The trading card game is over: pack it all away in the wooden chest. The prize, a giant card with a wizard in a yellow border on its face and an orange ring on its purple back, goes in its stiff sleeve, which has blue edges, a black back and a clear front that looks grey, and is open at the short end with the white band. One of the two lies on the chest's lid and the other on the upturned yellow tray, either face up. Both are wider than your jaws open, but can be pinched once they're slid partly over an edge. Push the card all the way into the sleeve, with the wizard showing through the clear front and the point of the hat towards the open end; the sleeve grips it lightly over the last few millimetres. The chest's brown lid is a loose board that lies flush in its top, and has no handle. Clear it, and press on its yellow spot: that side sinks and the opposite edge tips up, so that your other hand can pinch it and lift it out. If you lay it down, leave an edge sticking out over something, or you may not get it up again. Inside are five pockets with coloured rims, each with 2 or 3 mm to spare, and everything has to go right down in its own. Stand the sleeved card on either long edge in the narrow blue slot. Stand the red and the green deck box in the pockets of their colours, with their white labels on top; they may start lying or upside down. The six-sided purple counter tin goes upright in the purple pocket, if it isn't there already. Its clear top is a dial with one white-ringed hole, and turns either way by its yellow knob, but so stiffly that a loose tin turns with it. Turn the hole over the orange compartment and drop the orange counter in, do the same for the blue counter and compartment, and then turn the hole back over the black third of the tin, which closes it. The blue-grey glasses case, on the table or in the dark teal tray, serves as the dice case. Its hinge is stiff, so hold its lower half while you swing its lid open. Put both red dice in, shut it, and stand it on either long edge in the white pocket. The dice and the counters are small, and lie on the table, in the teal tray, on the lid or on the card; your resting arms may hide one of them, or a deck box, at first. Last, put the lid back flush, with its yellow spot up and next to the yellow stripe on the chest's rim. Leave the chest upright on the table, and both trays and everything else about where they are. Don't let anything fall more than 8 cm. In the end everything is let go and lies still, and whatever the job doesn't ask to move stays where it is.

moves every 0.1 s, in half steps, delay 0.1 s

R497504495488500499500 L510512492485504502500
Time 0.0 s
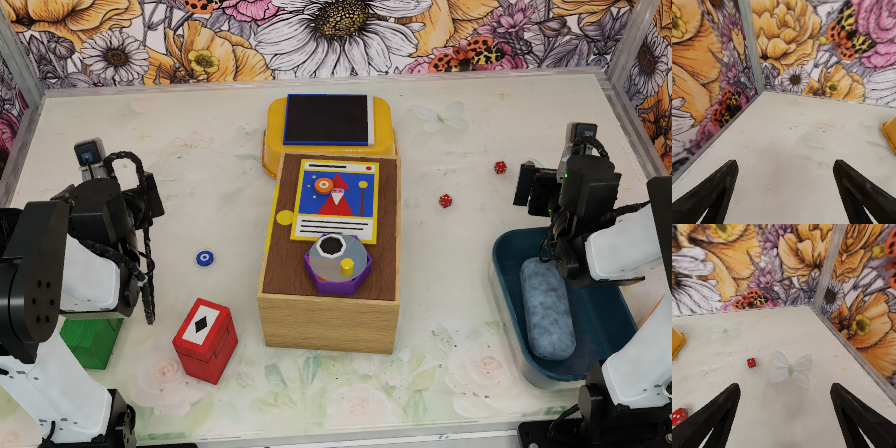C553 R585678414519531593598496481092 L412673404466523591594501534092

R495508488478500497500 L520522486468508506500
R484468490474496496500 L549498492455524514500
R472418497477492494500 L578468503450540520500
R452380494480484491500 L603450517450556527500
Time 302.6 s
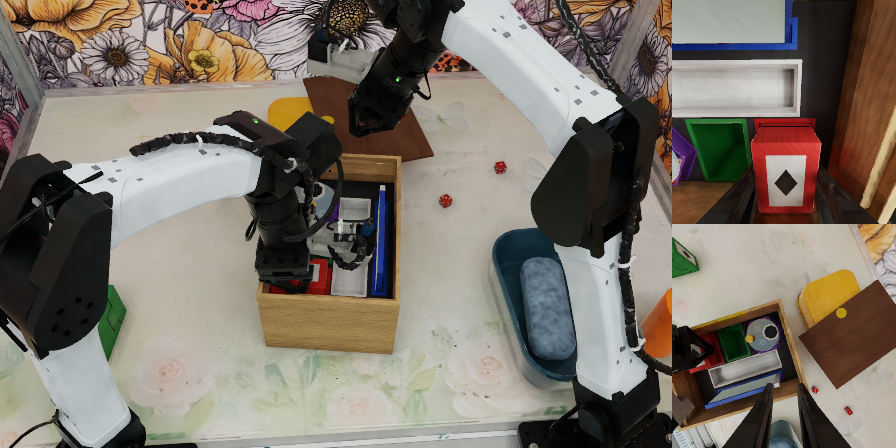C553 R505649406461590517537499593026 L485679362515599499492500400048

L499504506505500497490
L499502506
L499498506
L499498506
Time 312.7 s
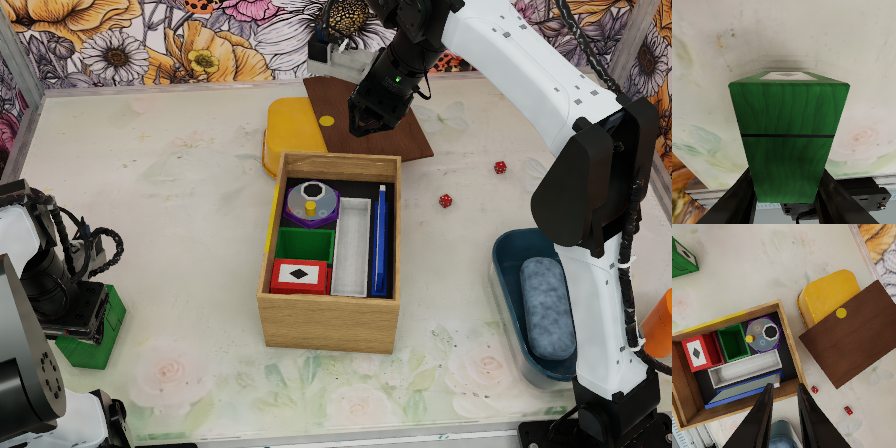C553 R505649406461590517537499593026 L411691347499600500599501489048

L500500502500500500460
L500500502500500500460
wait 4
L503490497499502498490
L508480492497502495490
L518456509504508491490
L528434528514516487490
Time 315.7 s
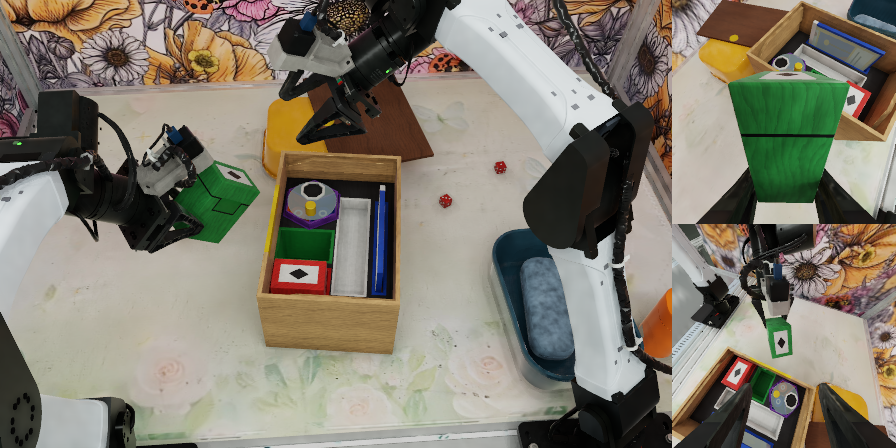C553 R483630389421558482467484593068 L451659375556573539553504416048

R475500477499478514500 L543410519541524483490
R478504482496484509500 L537418517537520484490
R486504482493488504500 L531424516534516486490
R488500483493492504500 L527426515532514485490
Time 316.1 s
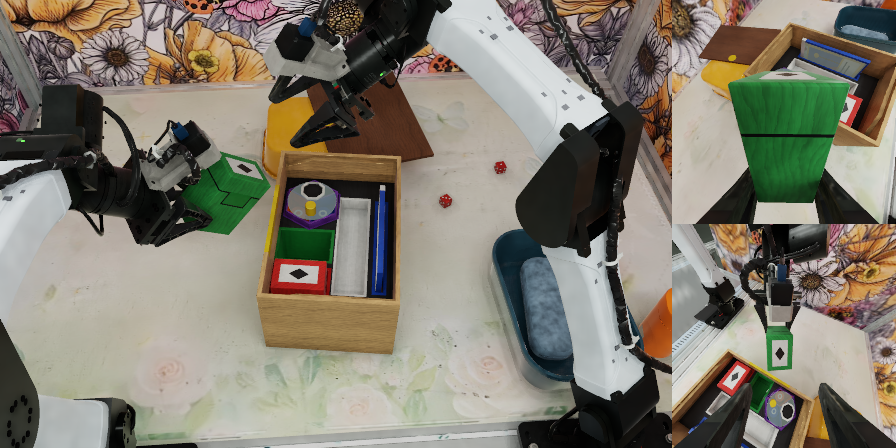C553 R481631388420555478461480590068 L454657376560570539548508413048

R490498481493492504500 L523426514532514487490
R490500481493492504500 L523428514530514487490
R490500481493492504500 L523428514530512487490
R490500481493492504500 L522436512526512488490
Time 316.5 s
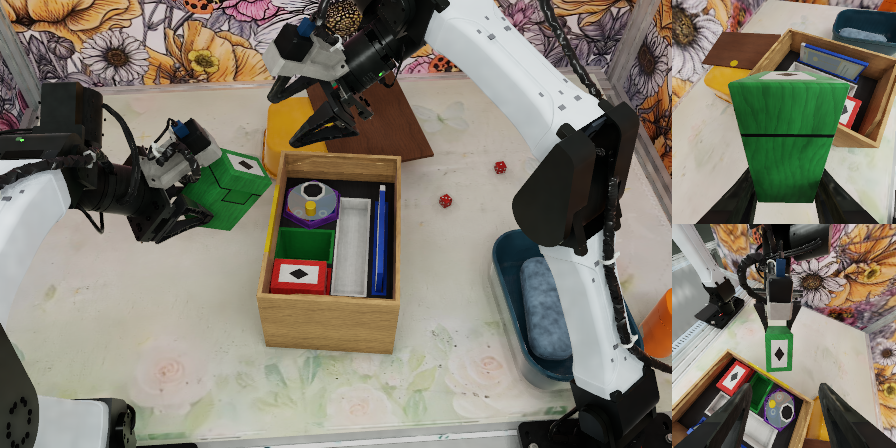C553 R480631388420555477460480590068 L455653377562566542546513412048

R492500484493494502500 L517456506517510490490
R494504490496496501500 L512480501508506492490
R497504497 L506496500
L502504499
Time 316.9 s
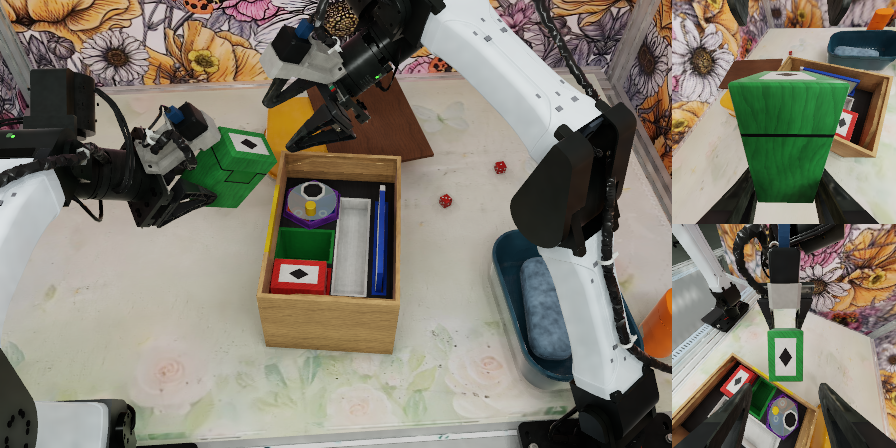C553 R479631386420553473458482589068 L457646378566560545543519412048

L500508498
L499510498
R501496502 L499510498
R501496502 L499510496
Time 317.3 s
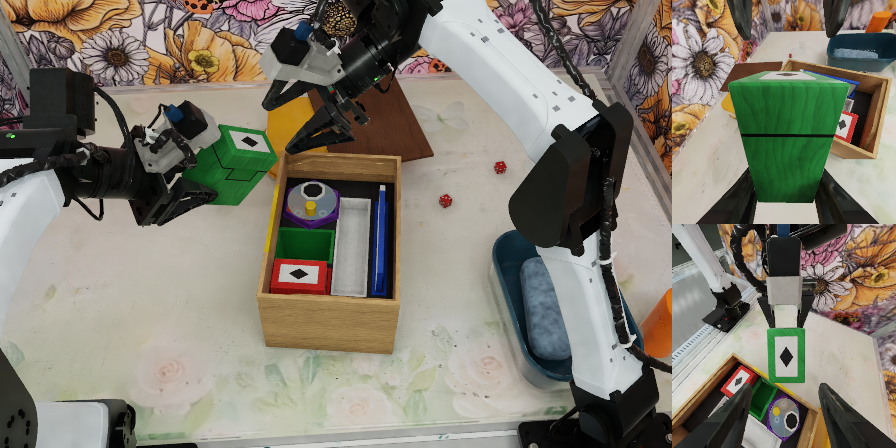C553 R479631386420553473458483589069 L457646378567559545543519412048

L499510496
L499508498
L499504498
hold
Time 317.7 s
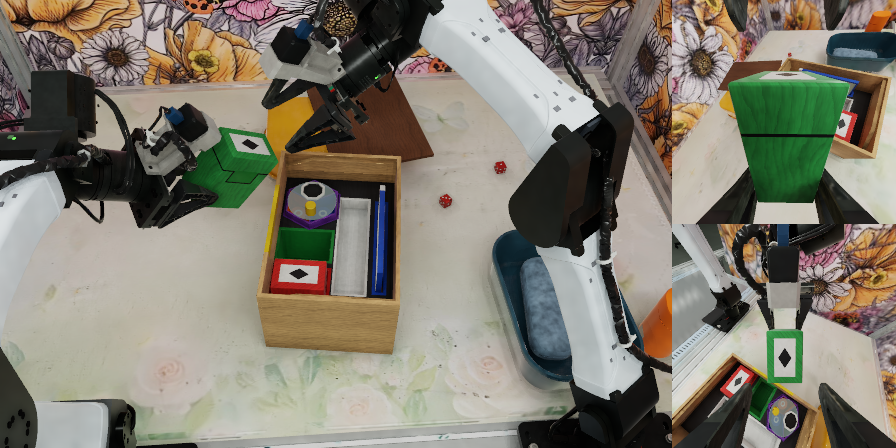C553 R479631386420553473458482589069 L458647378567559545543518412048

hold
R493504502502504499500
R486506505504506499500
R473512501507506498500
R462514495507508496500
R472504495509508496500
R476506496509508498500
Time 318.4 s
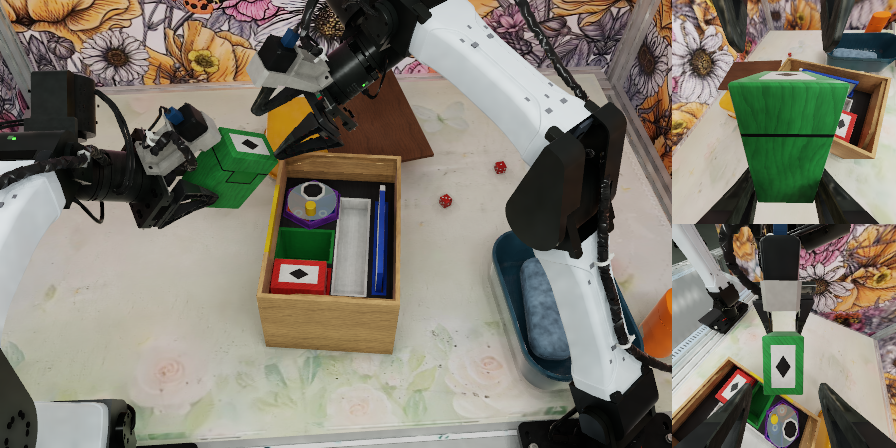C553 R474634384420554472458483589069 L458647378567559545543518412048

R481502501509508498500
R485496501508506500500
R484490496510506502500
R486494497508506502500
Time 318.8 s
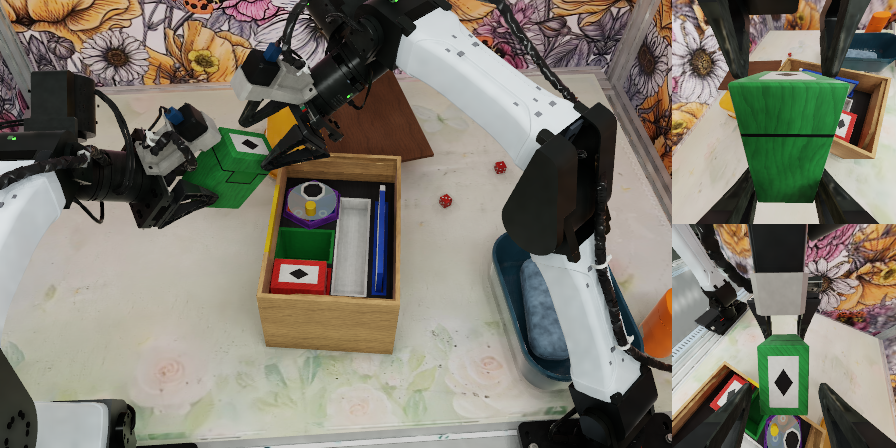C553 R471636383421554473458483589069 L458647378567559545543518412048

R488498497506506500500
R490488498508504500500
R493488496508504500500
R493492496508504500500
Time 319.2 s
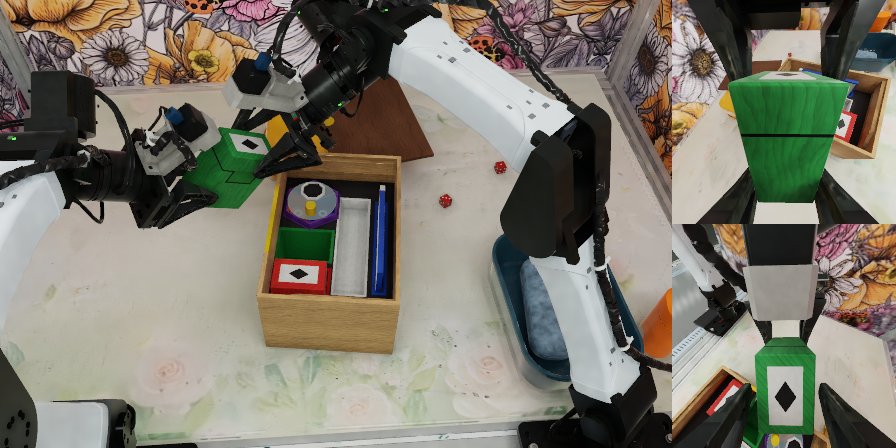C553 R469638382421555472457484589069 L458647378567559545543518412048

R496490499508504500500
R500492502506504500500
R501492502506506500500
R503492503506506500500
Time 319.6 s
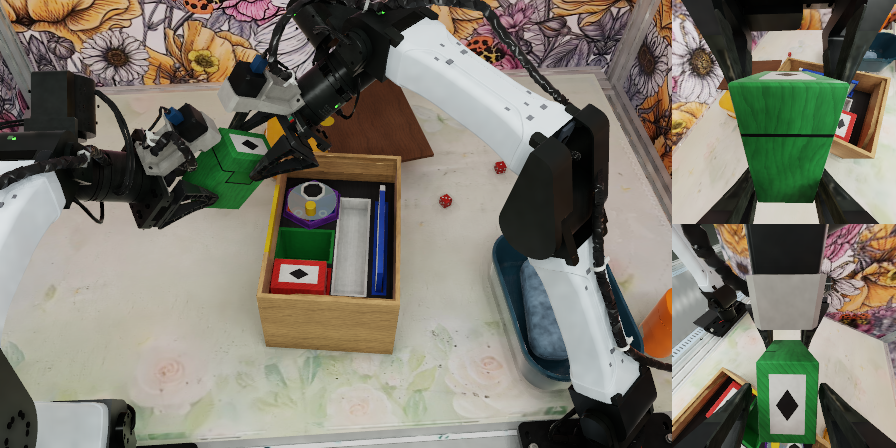C553 R468638381421555472457484589069 L457647378567560545543518412048

R503492505506506500500
R503488503506506500500
R503484503508504502500
R502484499506502501500
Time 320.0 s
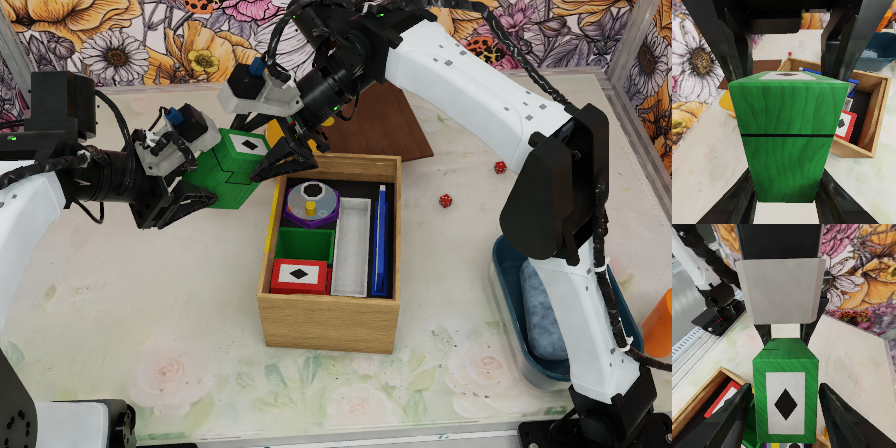C553 R468639382421556474459483589069 L457647378567560545544518412048

R500486498
R500494500
hold
hold
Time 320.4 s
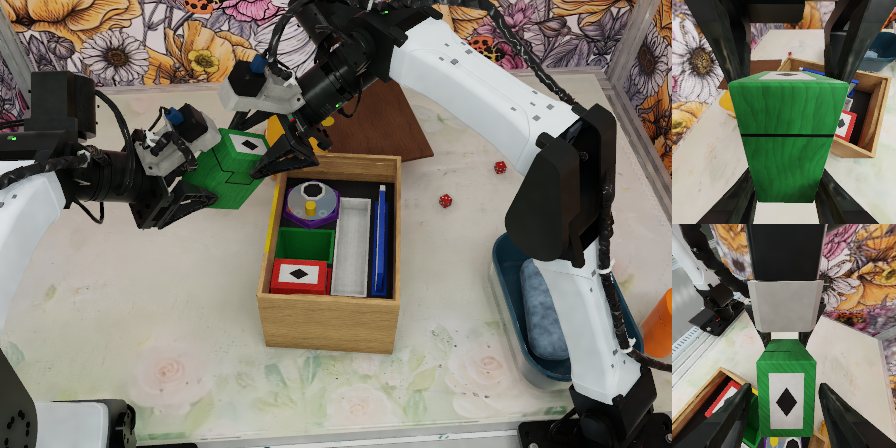C553 R468638382421556475459481589069 L457647378567560545544518412048

R500498502500500500460
R500498502500500500460
R500498500500500500460
R500498500500500500460
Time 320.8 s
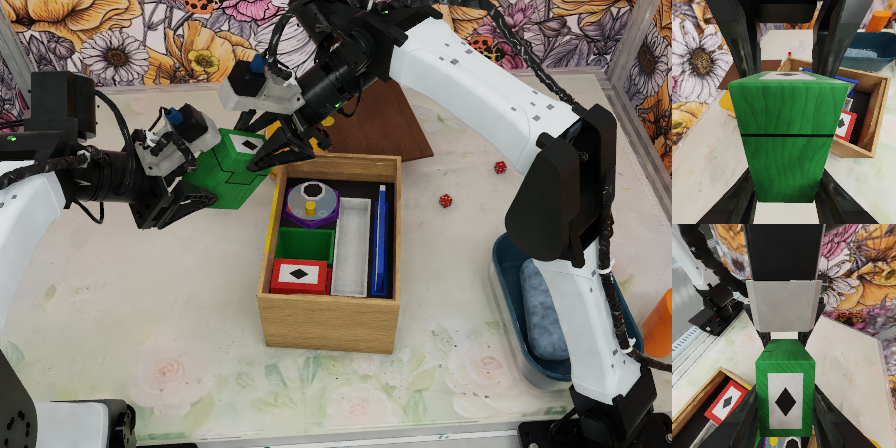C553 R468637382421556475459481589048 L457647377567560545543518412048

R500500500500500500460
R500500500500500502460
hold
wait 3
L500502502500500500514
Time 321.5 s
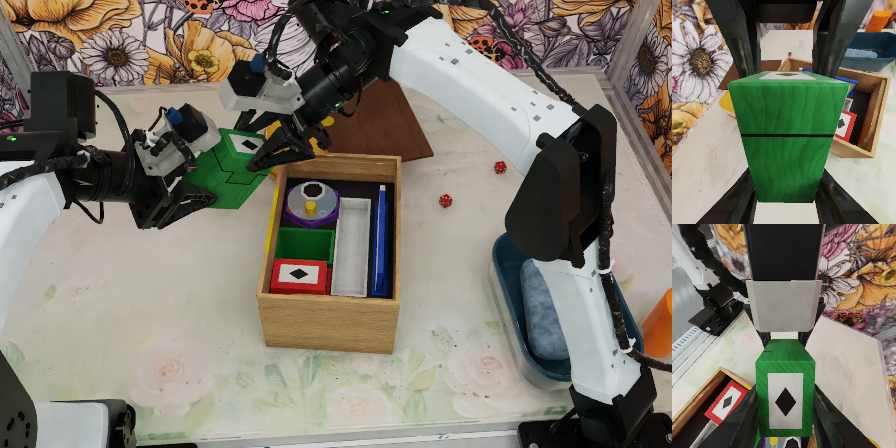C553 R468637382421556475459481589048 L457647377567560545543518412048

L500502502500500500513
L500500502500500500512
R500492502
R498488501
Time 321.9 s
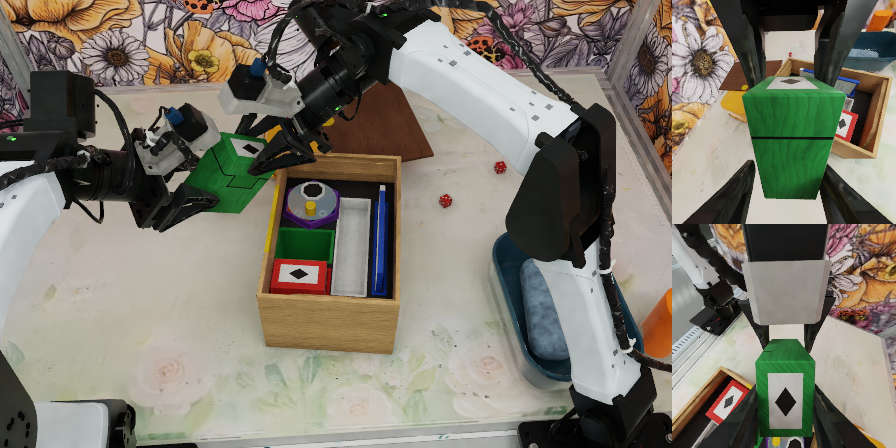C553 R469639382421557475459483590048 L457647378566559545543519412060

R498488500
R498488500
R498488500
R498490500
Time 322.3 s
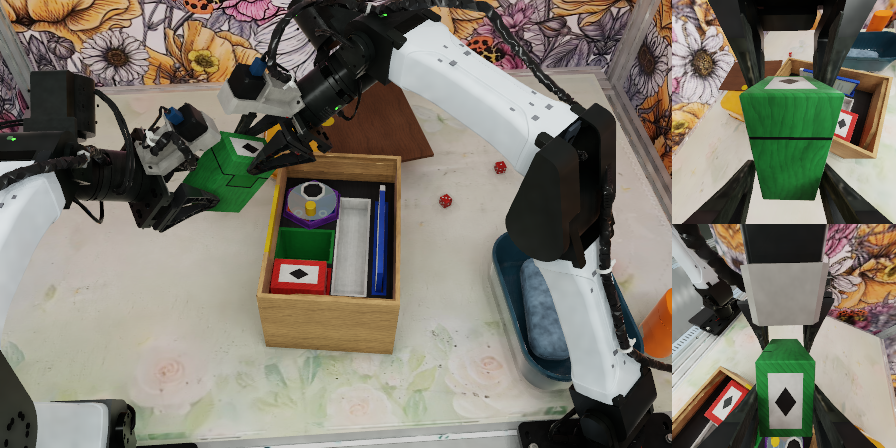C553 R468639382421556475459482590048 L457647378566559545543519412060

R499490498
R498490500
R500490500
R500490498
R499494498
R499496498
R500496498
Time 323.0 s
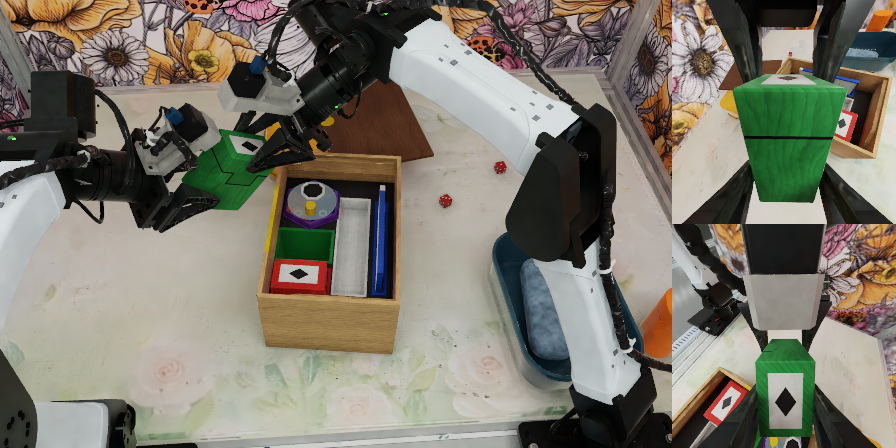C553 R468638382421556476459481589048 L457647378566560545543518412060

R500496498
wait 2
R508504500494506492490 L496496491498502500500
R518510500489512485490 L490492481496504499500
R534514502482522475490 L476478473
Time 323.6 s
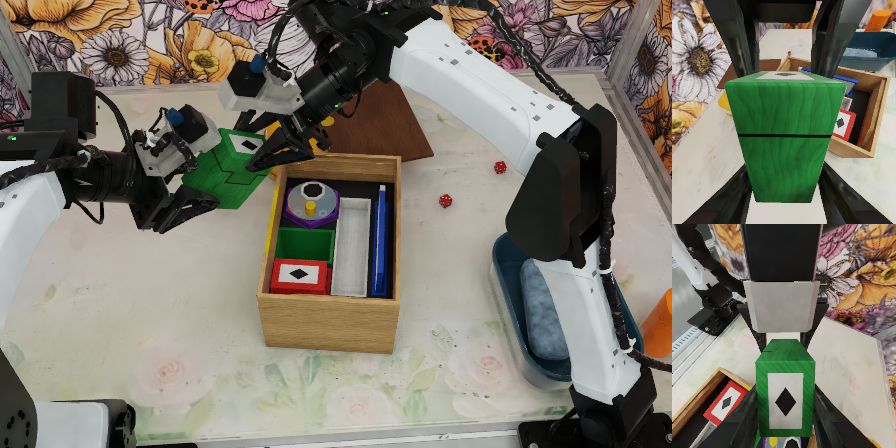C553 R468637382421556476460482590048 L457648377567560543543516411060

R548524506476530465490 L460464470500502500500
R560524509475538459490 L445464480502494500500
R569524513476542455490 L439472489504486501500
R575524512477544453490 L437484497502482500500
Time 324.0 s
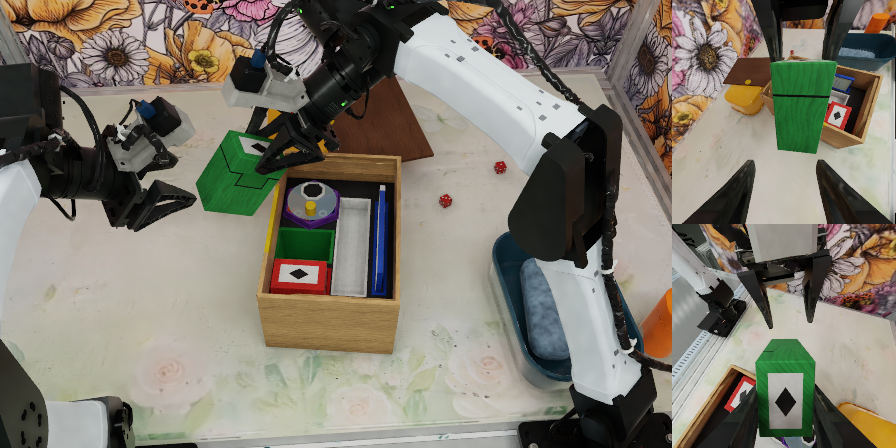C553 R473638381425562477467495594048 L450643375565561546547516413060

R578524511477544453490 L440490502502478500500
R579526507477542453490 L456490502504484501500
R577526505478540455490 L471490501504490501500
R569524505481536460490 L486490499504496501500
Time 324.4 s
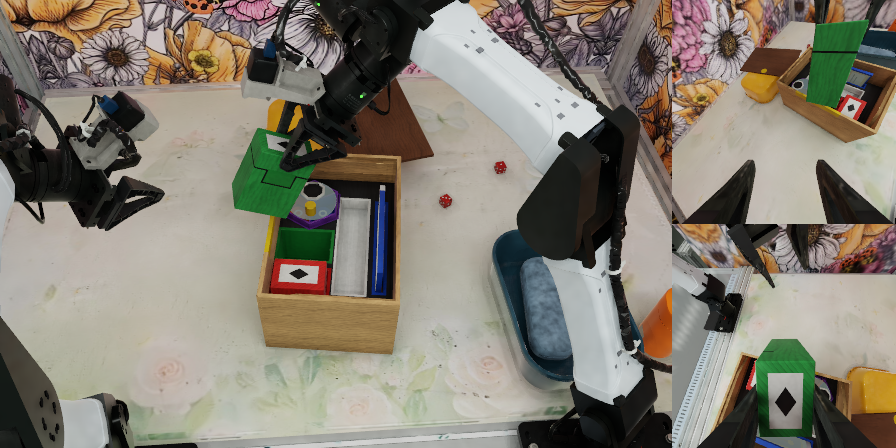C553 R482639382433572483485509598048 L440643376559561553557516419060

R563522505484532463490 L494490499
R548532508487526468490 L499490498
R537542509490520473490 L499492498
R525564508492516475490 L499492498
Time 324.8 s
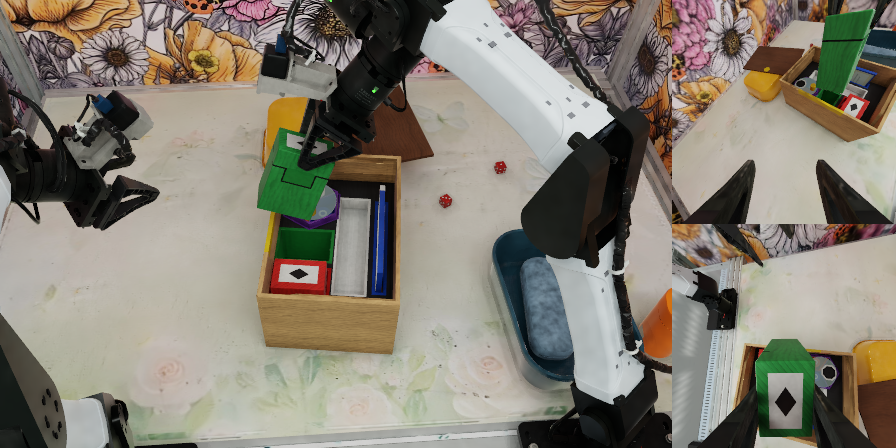C553 R488639383439578486499516599048 L439642376558561554558516420060

R518576509491512477490 L499492498
R512576509495508480490 L500492498
R505566512498506485490 L500492498
R504558509499506487490 L500494498
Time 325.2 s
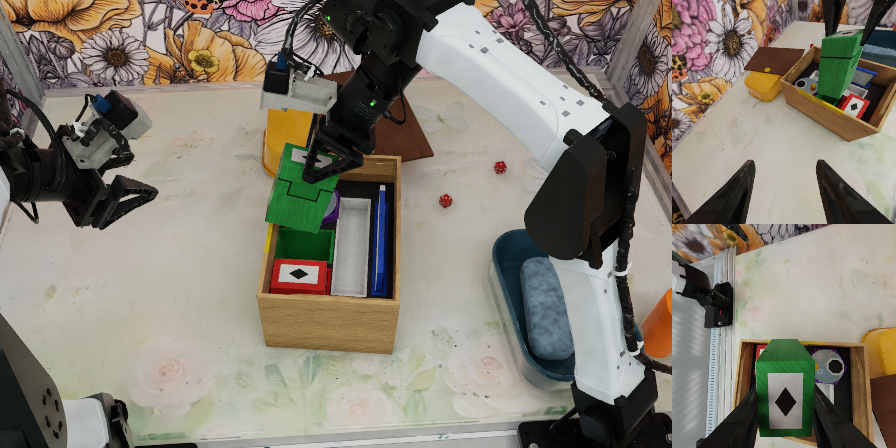C553 R488646383442580485502520598048 L439642376558561554558517420060

R506552508499506487490 L500496498
R509546506499506487490
R511538505501504488490
R512538501499504485490
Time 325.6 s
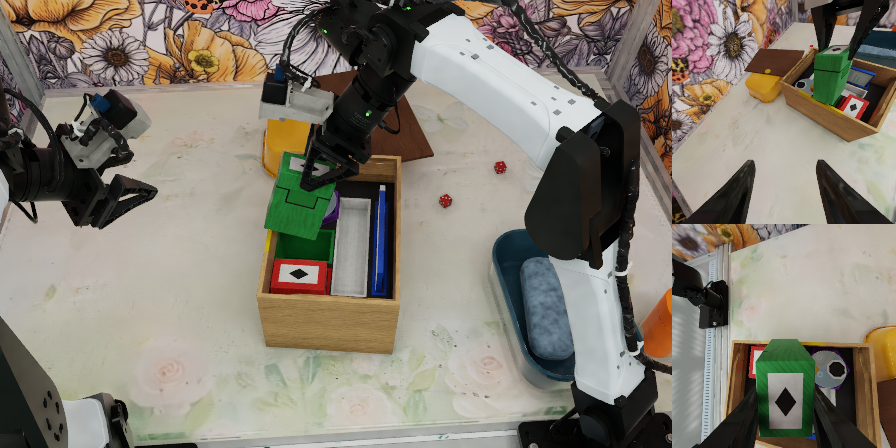C553 R488651384443580485503521598048 L439641376558560555557518420060

R515542498498504485490
R516546496498504485490
R516546496498504485490
R515544498496504483490
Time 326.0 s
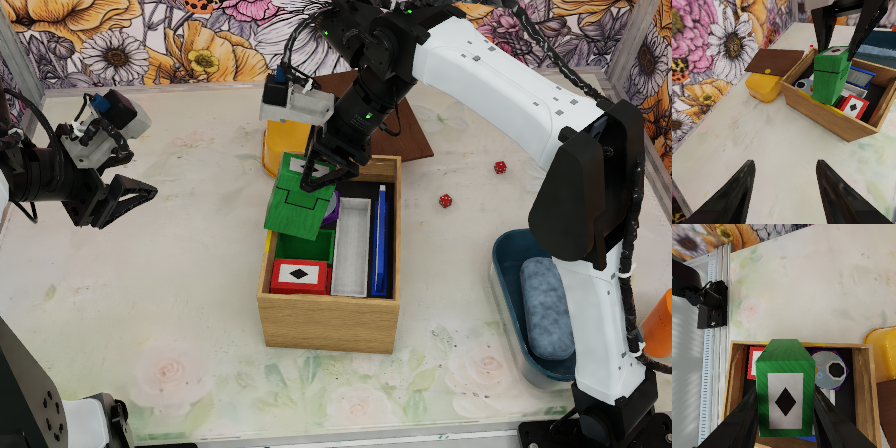C553 R488651384442580485503520598048 L439641376558560555557518420060

R513544497494504482490
R515544498494504482490
R515544498494504482490
R515544498494504482490
R515544498496504483490
R513542497496504483490
R513542497496502483490
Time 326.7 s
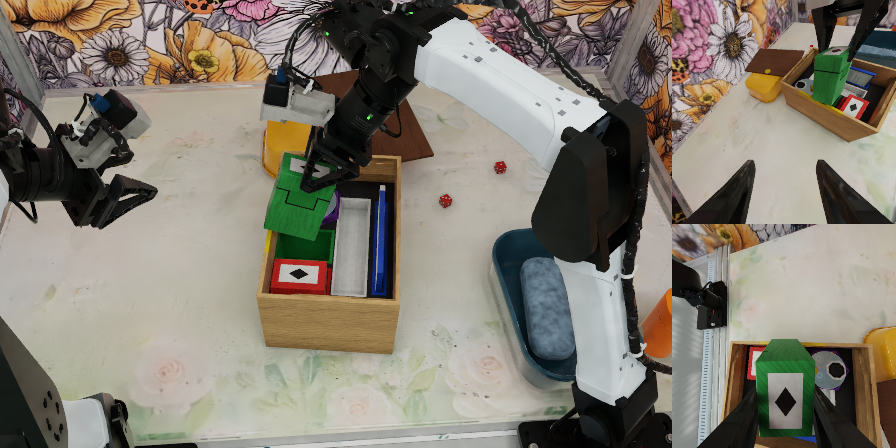C553 R488651384442580486503520598048 L439641376558560555557518420060

R513540497494502484490
R513540497494502484490
R513540497494502484490
R513544497494502484490
R513546497494502484490
R513552497494502482490
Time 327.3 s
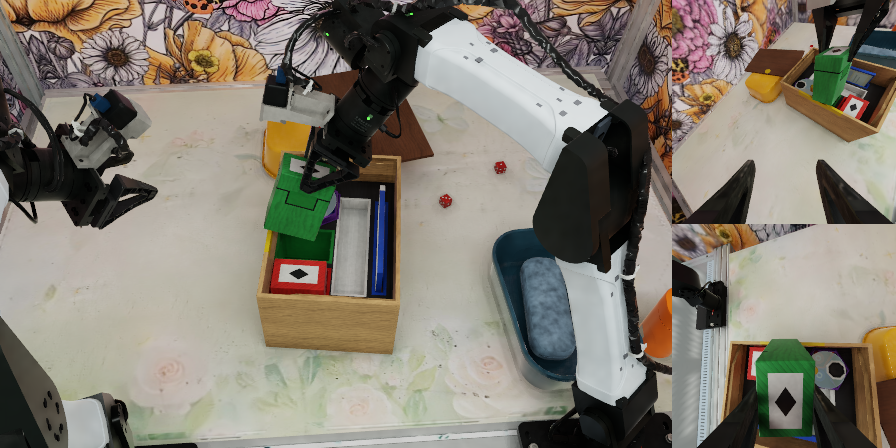C553 R488651384442580486504519598048 L439641376558560555557518420060

R513558499495502480490
R513562499493502480490
R511566499493502480490
R511572499493502478490
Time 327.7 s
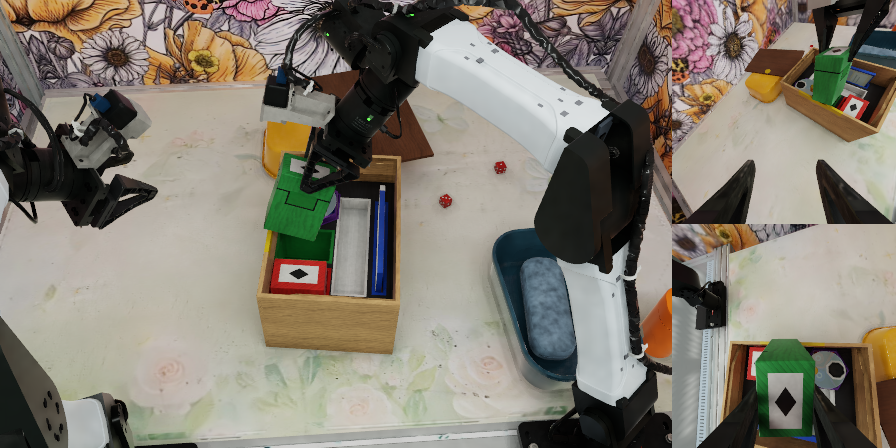C553 R488651383441580487503519598048 L439641376558560555557518420060

R510576500493500478490
R510582500492500475490
R510588500492500473490
R510592500492500473490
R510594500492500473490
R510596500492500473490
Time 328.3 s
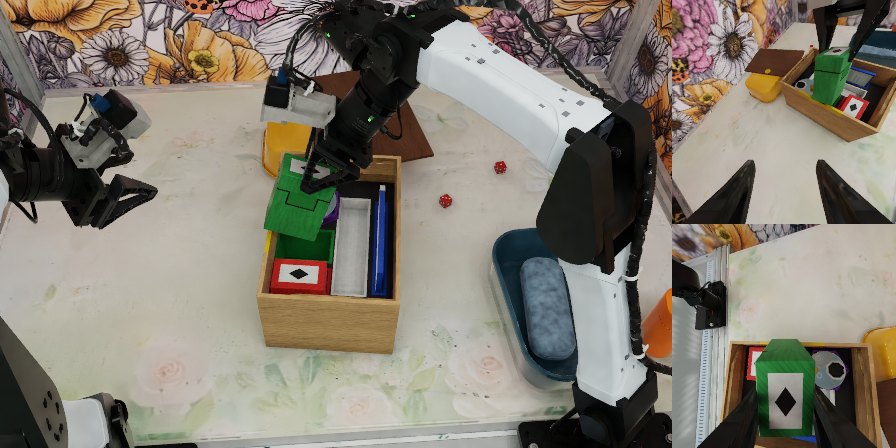C553 R488651383441580487503519598048 L439641376558560555557518420060

R510596502492500473490
R510596502492500473490
R510596502491500471490
R510596502491500471490
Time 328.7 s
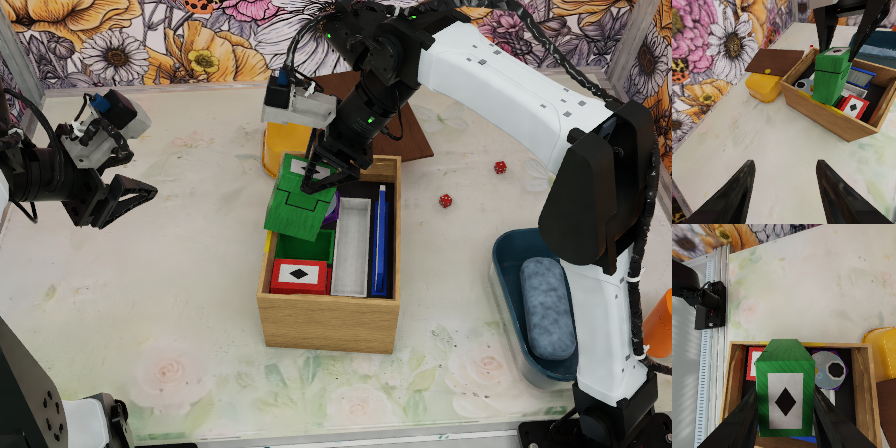C553 R488651383441580487503518598048 L439641376558560555557518420060

R510596502491500471490
R510596502491500471490
R510596502491500471490
R510596502491500471490
R508590500492500473490
R506582500491500477490
R506568500491500479490
R505554497492500484490
R505540497493500488490
R505526497494500490490
R510516494495500488490
R514508493493502486490
R517512496493502480490
R516514500492502475490
R507520504493500480490
R503524503494500484490
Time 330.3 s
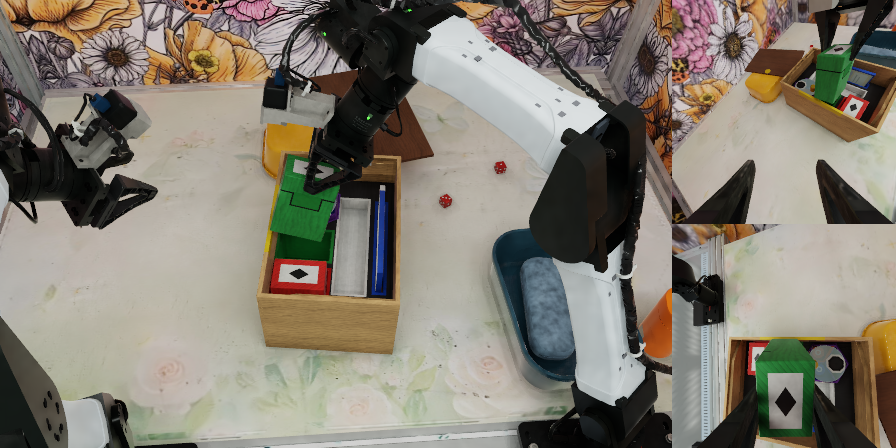C553 R489651383447584487505519598048 L439641376558560555557518420060

R503532505495500488490
R502536507496500491490
R503542505494500490490
R503546503494500490490
R503548503494500490490
R503546503494500490490
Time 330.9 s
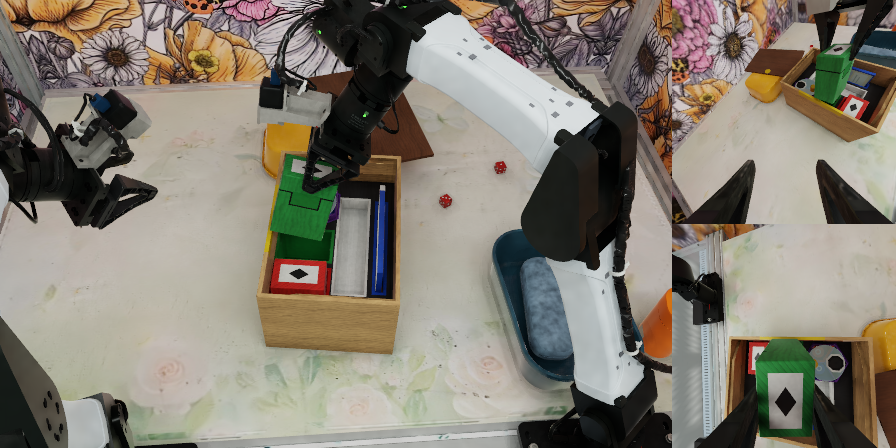C553 R489651383448584487505518598048 L439641376558560555557518420060

R503546503492500490490
R503546505492500490490
R503546505492500490490
R503546503492500490490
R503546503492500490490
R503546505492500490490
R503546505492500490490
R500550506494500490490
R498552508496500493490
R498558508496500493490
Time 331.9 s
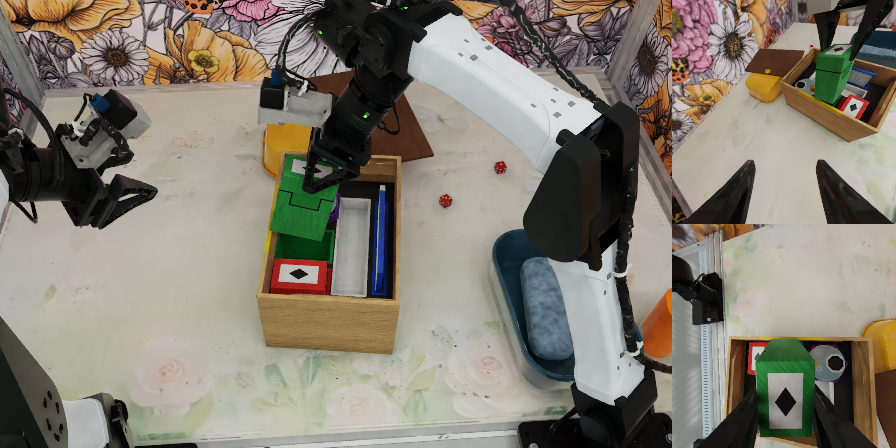C553 R489651383447584488505518598048 L439641376558560555557518420060

R498564510494500492490
R495570511494500490490
R495570511492500490490
R495574511492500490490
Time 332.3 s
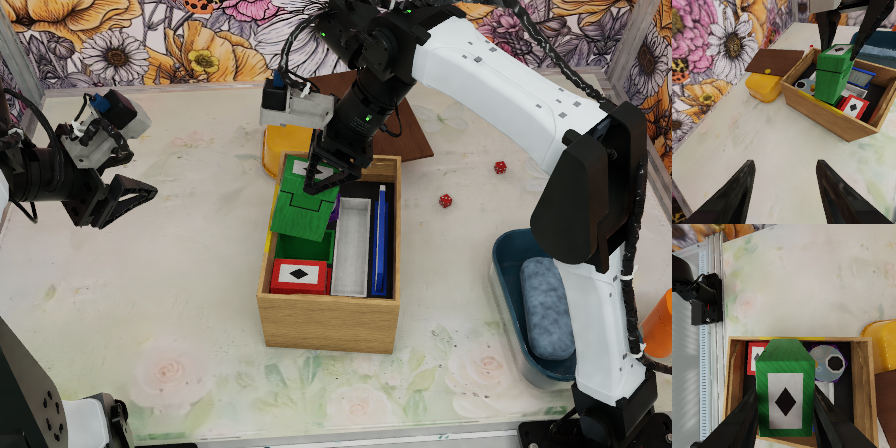C553 R489651383446583488505517598048 L439641376558560555557518420060

R496580509493500488490
R496586509493500488490
R494588509491500487490
R496592507489500485490
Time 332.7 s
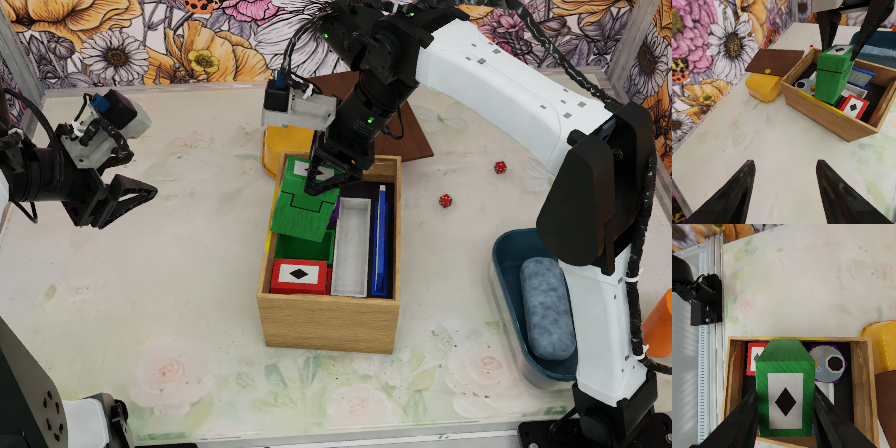C553 R489651383445583489505516599048 L439641376558560555557518420060

R497596505488500483490
R497596505488500483490
R497594505488500483490
R497594505486500482490
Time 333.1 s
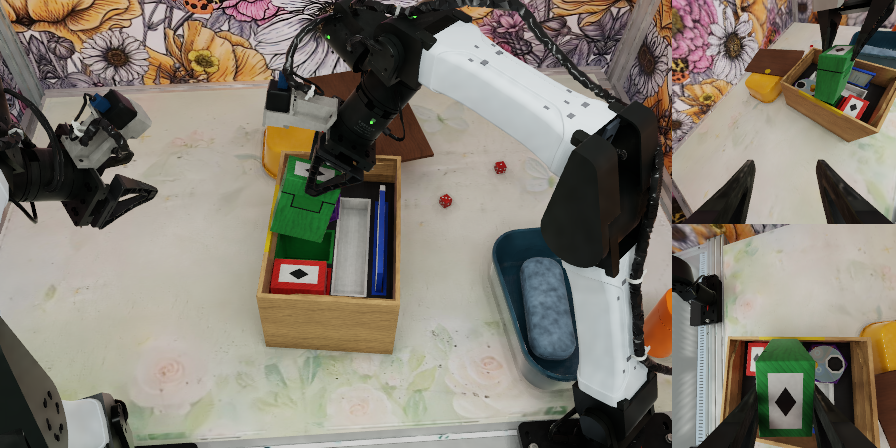C553 R489651383444582489505516599048 L439641376558560555557518420060

R497594505486500482490
R497594505486500480490
R497594505486500480490
R497594505486500480490
R497594505486500480490
R497588505486500482490
R497584503488500483490
R498570501489500485490
R500556502491500487490
R500542500492500490490
R502528499494500492490
R505518495492500492490
R510508492492500492490
R507508496489500487490
R504510499486500482490
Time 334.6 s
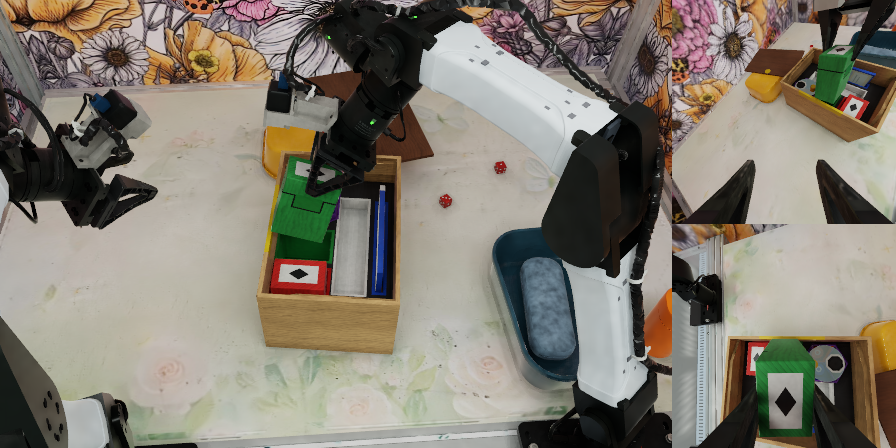C553 R491652382447584488506518598048 L439641376558560555557518420060

R492508506490498489490
R491506504495498497490
R494506500
R489504503
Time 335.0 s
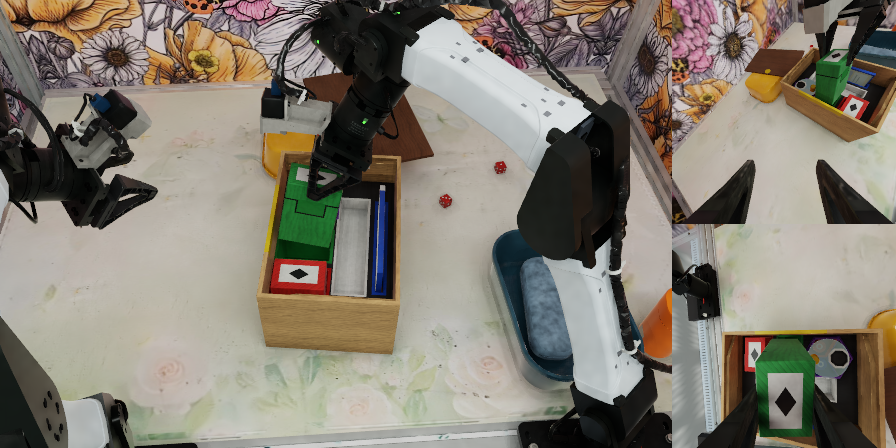C553 R490655383452587486507520598048 L439641376558560555557518420060

R489504503
R489508501
R490512500
R490510500
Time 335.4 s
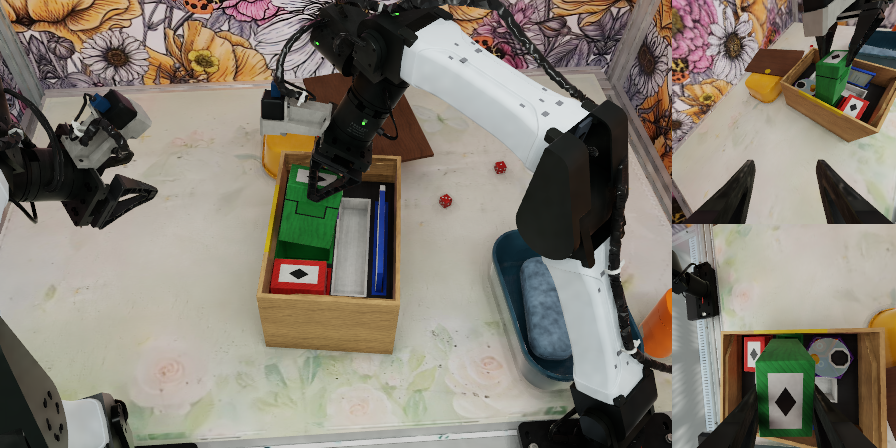C553 R490656383453587485508521598048 L439641376558560555557518420060

R490502500
R489490503500498506490
R489490501500498506490
R489490501500498506490
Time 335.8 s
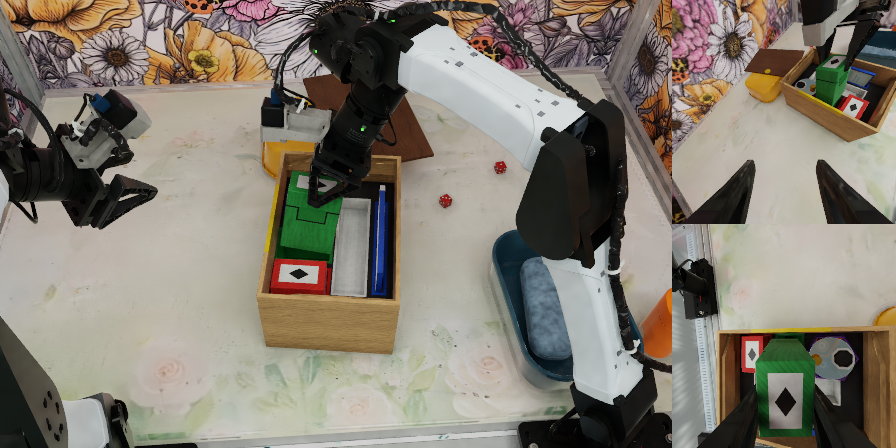C553 R490658383454587485508521597048 L439641376558560555557518420060

R489490501500498506490
R489488501500498506490
R489490501500498506490
R491490502499498506490
R492496498
R495498497
R499502496
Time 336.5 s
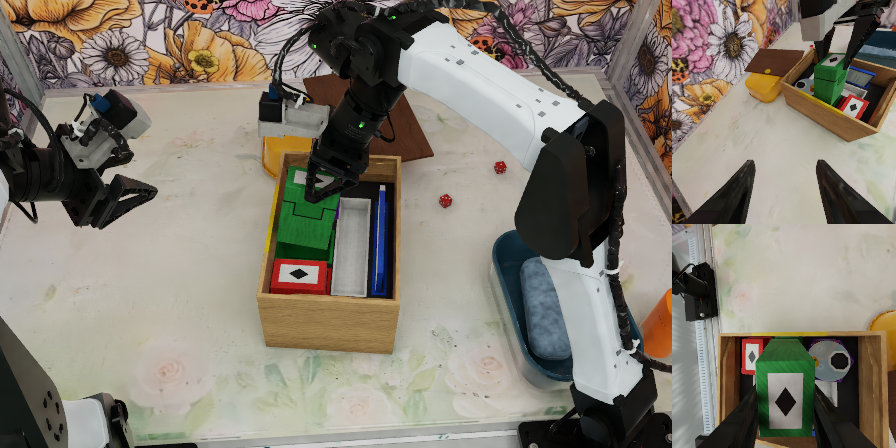C553 R489657384452587485507520598048 L439641376558560555557518420060

hold
hold
hold
hold
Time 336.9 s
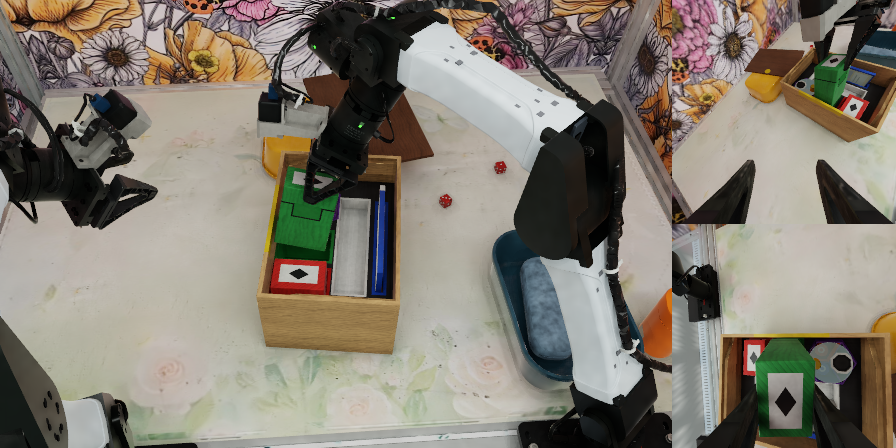C553 R489657383451586484507522597048 L439641376558560555557518420060

hold
R500504502502500500490
R499508506
R497514505503500503490
R497520505
R499524504
R499508506
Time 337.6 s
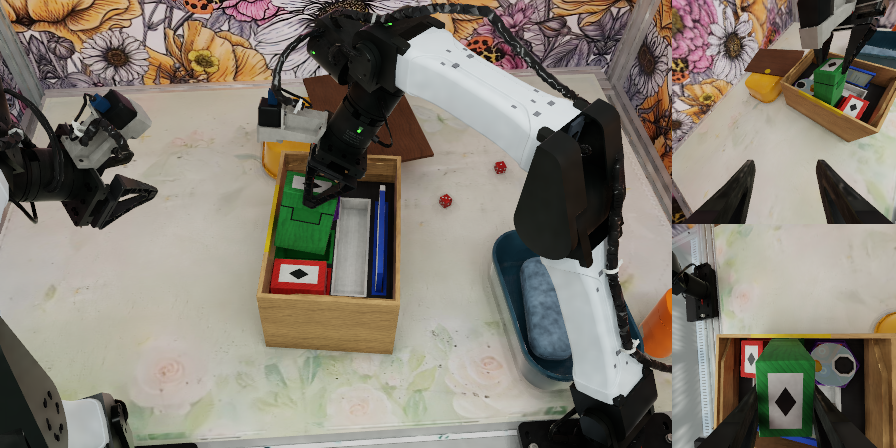C553 R489659383452586484506522597048 L439641376558560555557518420060

R499504506505500503490
R500504502505500503490
R502510500
R502506500
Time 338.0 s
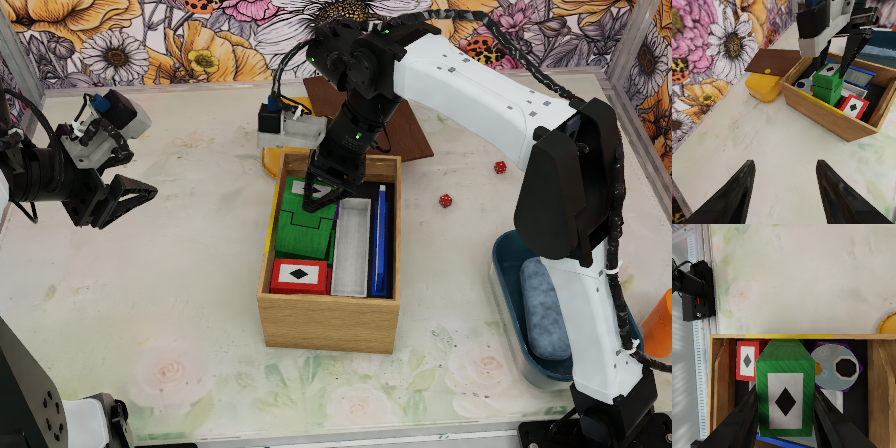C553 R489663384452586483506523597048 L439641376558560555557518420060

R502498499505500503490
R505502497504500501490
R505502497
R505502497
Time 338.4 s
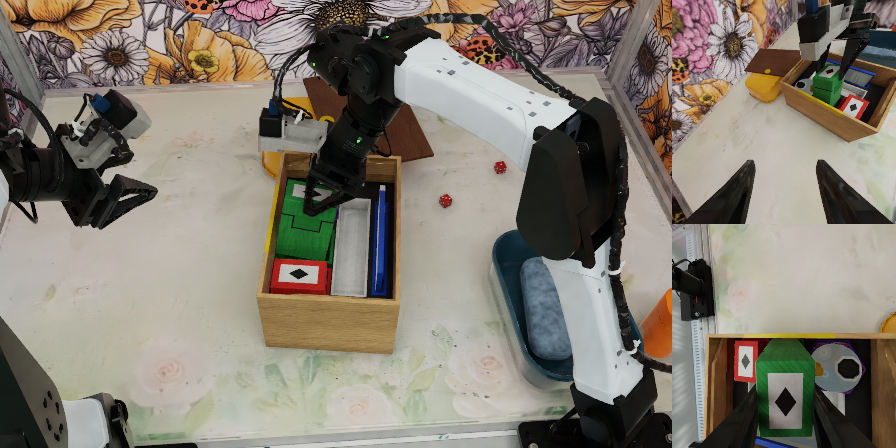C553 R489663384452586484506522597048 L439641376558560555557518420060

R505502497
R505502497
R505502497
R505502497
R502502499
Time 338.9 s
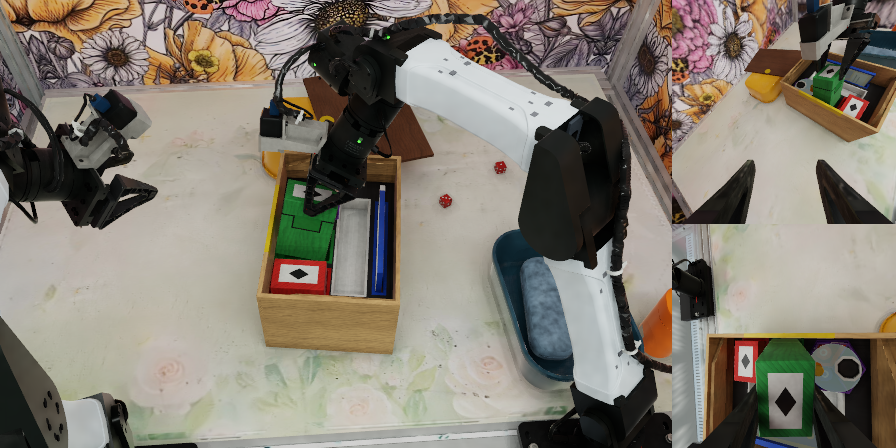C553 R489663383451586484506521597048 L439641376558560555557518420060

R502504499
R502504499
R502504499
hold
